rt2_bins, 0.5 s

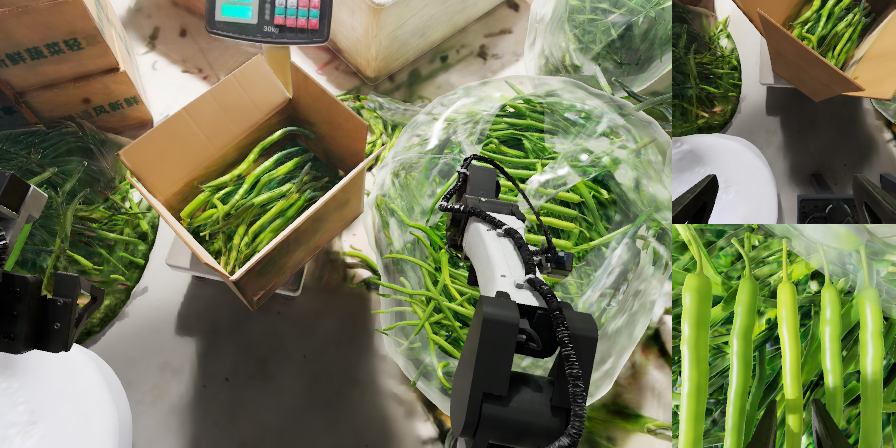R 445 -246 203, 9 -60 -80, -99 5 -15, 25. L 217 308 491, 45 -3 -89, 1 -100 4, 94. Camera 140 -4 932, 42 8 -90, 19 -98 0

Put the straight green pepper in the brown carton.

0 128 128 128 129 127 128 218 128 128 128 128 128 128 0
